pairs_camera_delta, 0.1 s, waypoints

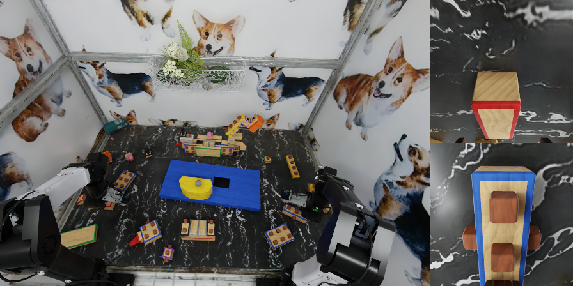R 360 284 765, -1 65 76, 46 -67 58, 13. L -452 238 770, -27 62 73, -4 75 -66, 51. Camera 803, 2 -65 -76

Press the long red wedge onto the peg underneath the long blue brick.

R: position x=+0 y=+0 z=+0 rotation rx=-0.3 ry=-0.4 rz=-0.1 grip=-13 | L: position x=-4 y=+12 z=+21 rotation rx=+0.0 ry=-0.3 rz=+0.0 grip=-1
